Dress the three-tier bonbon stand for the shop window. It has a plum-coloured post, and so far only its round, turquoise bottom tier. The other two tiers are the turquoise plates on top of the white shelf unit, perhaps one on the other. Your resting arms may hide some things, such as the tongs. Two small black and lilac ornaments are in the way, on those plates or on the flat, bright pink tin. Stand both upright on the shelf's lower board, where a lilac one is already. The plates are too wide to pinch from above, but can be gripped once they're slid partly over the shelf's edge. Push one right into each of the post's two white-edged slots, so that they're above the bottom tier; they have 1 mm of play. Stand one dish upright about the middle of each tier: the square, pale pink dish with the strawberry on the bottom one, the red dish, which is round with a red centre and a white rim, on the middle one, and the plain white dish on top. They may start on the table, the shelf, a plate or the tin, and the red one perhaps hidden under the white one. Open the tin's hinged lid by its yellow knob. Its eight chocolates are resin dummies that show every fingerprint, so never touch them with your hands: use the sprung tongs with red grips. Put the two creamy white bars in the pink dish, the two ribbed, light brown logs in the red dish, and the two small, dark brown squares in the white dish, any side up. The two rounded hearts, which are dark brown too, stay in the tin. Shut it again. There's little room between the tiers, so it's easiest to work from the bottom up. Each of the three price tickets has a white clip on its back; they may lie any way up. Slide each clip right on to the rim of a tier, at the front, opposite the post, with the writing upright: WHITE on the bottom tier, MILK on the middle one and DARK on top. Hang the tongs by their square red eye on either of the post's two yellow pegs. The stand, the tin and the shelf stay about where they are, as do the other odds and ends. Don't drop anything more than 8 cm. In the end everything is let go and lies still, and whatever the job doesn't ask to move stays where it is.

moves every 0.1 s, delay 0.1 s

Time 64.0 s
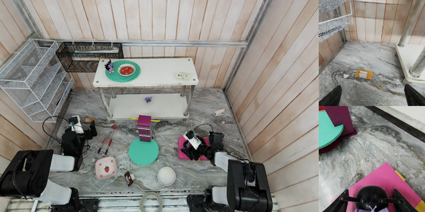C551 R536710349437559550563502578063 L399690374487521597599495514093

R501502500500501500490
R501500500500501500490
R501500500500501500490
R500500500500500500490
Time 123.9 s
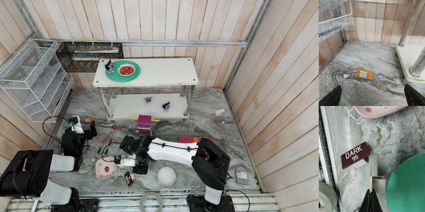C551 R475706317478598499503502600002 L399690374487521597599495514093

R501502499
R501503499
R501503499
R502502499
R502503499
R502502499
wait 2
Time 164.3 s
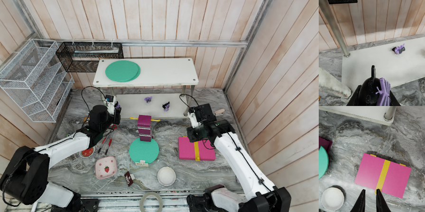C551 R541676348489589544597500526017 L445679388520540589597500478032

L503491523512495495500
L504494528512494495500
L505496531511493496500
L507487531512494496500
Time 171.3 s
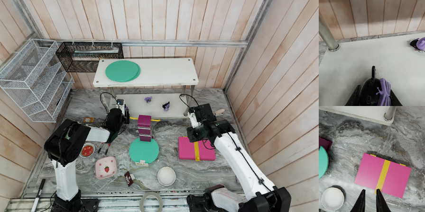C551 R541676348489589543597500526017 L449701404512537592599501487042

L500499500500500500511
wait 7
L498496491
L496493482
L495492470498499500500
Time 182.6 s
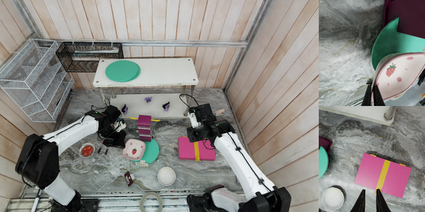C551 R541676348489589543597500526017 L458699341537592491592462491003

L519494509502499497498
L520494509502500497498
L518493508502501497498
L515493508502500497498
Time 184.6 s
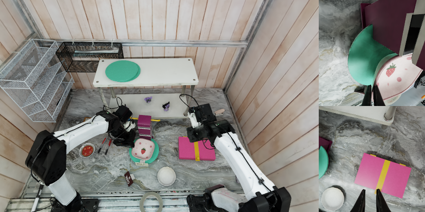C551 R541676348489589543597500526017 L468699343538592492591461488003

L501499500
hold
hold
hold
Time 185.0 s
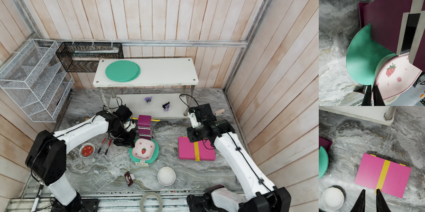C551 R541676348489589543597500526017 L468699343539592491591460488003

L502504499
L504507497501499500498
L504508497
L502511496
L501513493
L500513492
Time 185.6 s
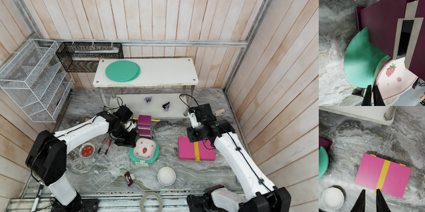C551 R541676348489589543597500526017 L470700343540591493590459488003

L499514492
L498514493499500502498
L497513494
L497511494
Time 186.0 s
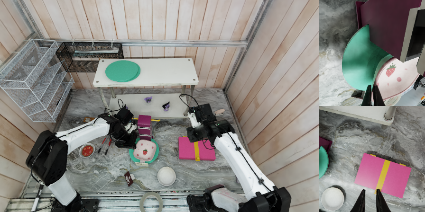C551 R541676348489589543597500526017 L470702342540591493590459488003

L497510494
L497509494498500502518
L497508495499500502518
L497508495499500502513
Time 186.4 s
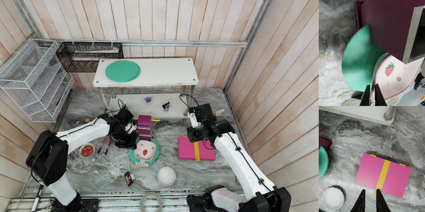C551 R541676348489589543597500526017 L470702342541591493590458488019

L496508494498500503500
L496506495498500503500
L497504498
L496504498
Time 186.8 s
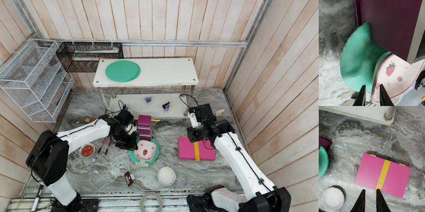C551 R541676348489589543597500526017 L470704341540591492590459488019

L496504498
L497503498
L498502499
hold
hold
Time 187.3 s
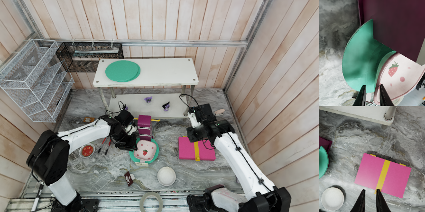C551 R541676348489589543597500526017 L469704341539592491591460488019

hold
hold
hold
L500499501501500499480
L500499501501500499480
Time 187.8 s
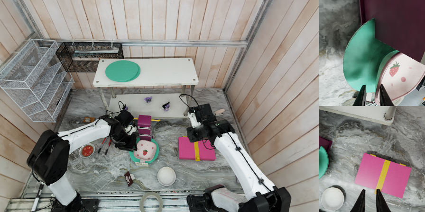C551 R541676348489589543597500526017 L469705341539592491591461488007

L500499501501500500493
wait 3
L497498501
L495496502
L493496504
L492496505
L493498506
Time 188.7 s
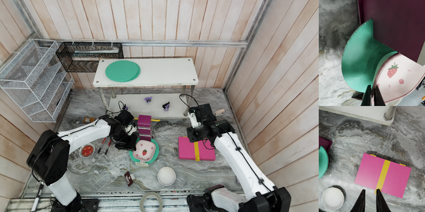C551 R541676348489589543597500526017 L469704341539591491591460488004

L493499506
L494499506
L494499505
L494499504501500500517
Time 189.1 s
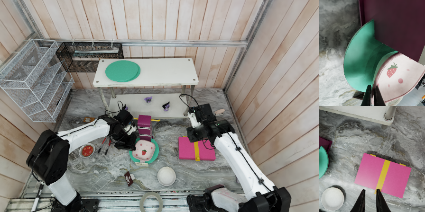C551 R541676348489589543597500526017 L469704341540591491590459488004

L494499504500500501517
L495500504500500501513
L497499502
L500498502
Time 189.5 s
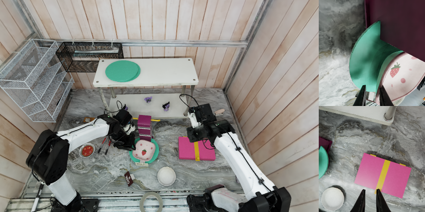C551 R541676348489589543597500526017 L467705341538592491591461488019

L500498502
L501498503
L501498503
L502499502
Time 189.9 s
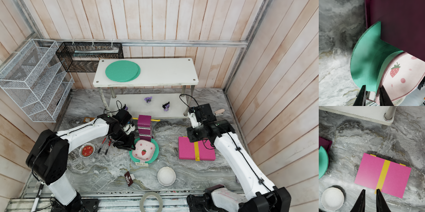C551 R541676348489589543597500526017 L467704342538592491591461488019

L502499501
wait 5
L499494497
L496487495498500500500
L492478497
L488469499500501500500
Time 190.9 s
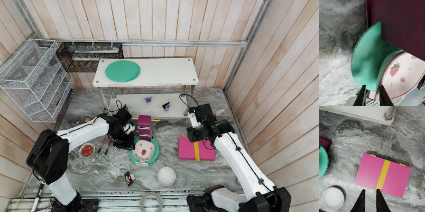C551 R541676348489589543597500526017 L466703342537592490592462489019

L481473503503501501540
L475479504505501503540
L469488507508502506524
L464494511510504509500
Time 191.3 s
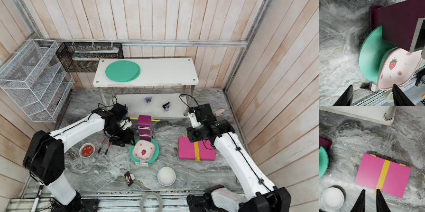C551 R541676348489589543597500526017 L460697344536593492592463488059

L460499516513505511500
L457504519515506513500
L457506519515507514500
L457510520515506515500
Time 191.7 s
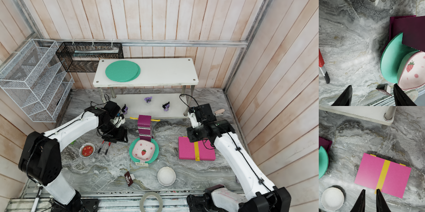C551 R541676348489589543597500526017 L449699350526596500595474481061

L457511522515505515500
L457512523515504514500
L469507517512503511500
L472507515510502509500
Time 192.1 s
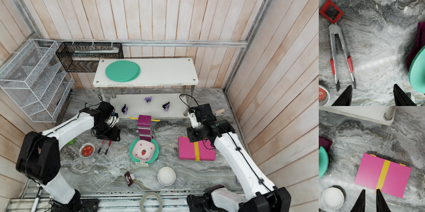C551 R541676348489589543597500526017 L437704356515599509596487477061

L476508513509502508500
L475511511507501508500
L476511510506500508500
L482509508505500507500
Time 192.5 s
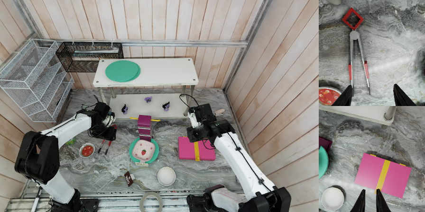C551 R541676348489589543597500526017 L431706359509599514597494475061

L486511504503500505500
L488513499501499504500
L489515497499499504500
L490514496499499504500
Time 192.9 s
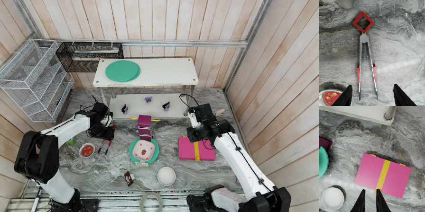C551 R541676348489589543597500526017 L429708360507599516597497475061

L491514497499499503500
L490513496499499503500
L491512496499498503500
L492509497499499503500
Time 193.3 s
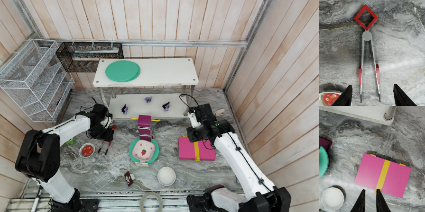C551 R541676348489589543597500526017 L427710360506599514597498476061

L494507497
L494506497
L495505498
L495505498
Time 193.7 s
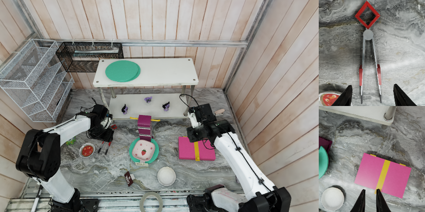C551 R541676348489589543597500526017 L427711360505599514597498476061

L495504498
L497503498
L498502499
hold
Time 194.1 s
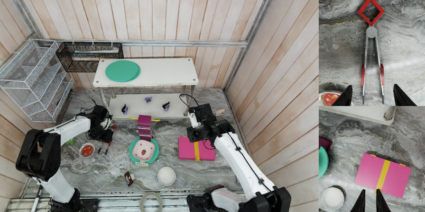C551 R541676348489589543597500526017 L426712359503599514597500476061

hold
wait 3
L502502505501499500500
L503505510502498499500
L503510510
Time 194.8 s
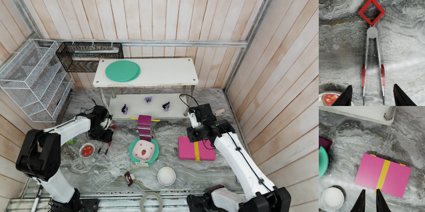C551 R541676348489589543597500526017 L426713360503599514597500476061

L503511509
L502510507
L502506505
L501507503
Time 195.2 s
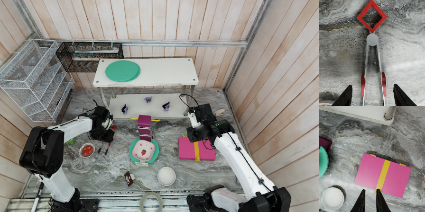C551 R541676348489589543597500526017 L426716361503599515597500476061

L501507502500499500500
L501510500
L501510500499499500500
L501507500
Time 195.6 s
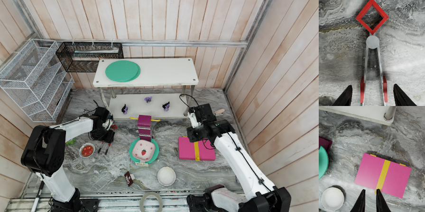C551 R541676348489589543597500526017 L426718362503599515597500476061

L501504501
L501502501500499500495
L501501500500499500495
L501501500499499500490
